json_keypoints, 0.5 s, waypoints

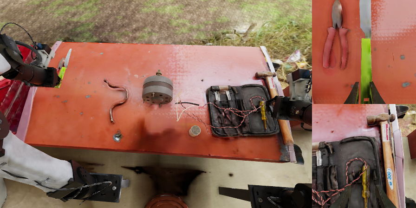R 293 -301 77, 59 3 -81, -2 -100 -4, 40. L 360 507 70, 42 1 -91, 1 -100 -1, 17. Camera 33 71 575, 43 6 -90, 7 -100 -4
{"right": {"points": [221.5, -303.8, 173.8, 293.1, -270.9, 78.5, 292.1, -330.7, 75.9]}, "left": {"points": [309.8, 505.3, 179.2, 360.4, 488.4, 70.2, 359.9, 525.3, 70.5]}}

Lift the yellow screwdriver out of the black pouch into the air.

{"right": {"points": [222.5, -304.7, 172.3, 292.6, -273.8, 75.3, 291.6, -333.6, 73.9]}, "left": {"points": [307.4, 507.1, 163.2, 352.8, 496.1, 52.2, 352.6, 516.1, 52.0]}}
